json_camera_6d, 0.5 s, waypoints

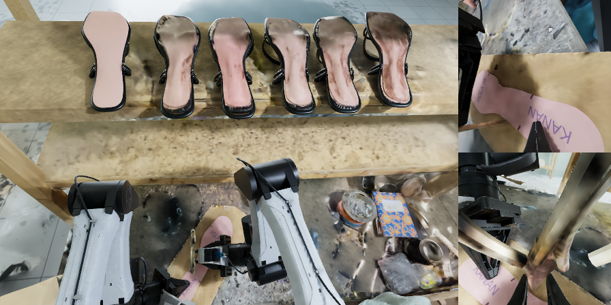R -87 288 700, -96 14 24, -3 -91 40, 22. L -123 368 708, 68 11 72, -22 98 5, 0. Camera 815, 7 -57 -82
{"right": {"position": [-0.087, 0.288, 0.700], "rotation": [-0.275, -0.379, -0.884, -0.033, -0.915, 0.403], "gripper": 0.022}, "left": {"position": [-0.123, 0.368, 0.708], "rotation": [0.700, 0.191, -0.688, -0.216, 0.975, 0.051], "gripper": 0.000}}

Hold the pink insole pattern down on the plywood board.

{"right": {"position": [-0.080, 0.276, 0.714], "rotation": [-0.300, -0.372, -0.878, 0.022, -0.923, 0.383], "gripper": 0.000}, "left": {"position": [-0.135, 0.394, 0.714], "rotation": [0.760, 0.135, -0.636, -0.225, 0.972, -0.063], "gripper": 0.000}}
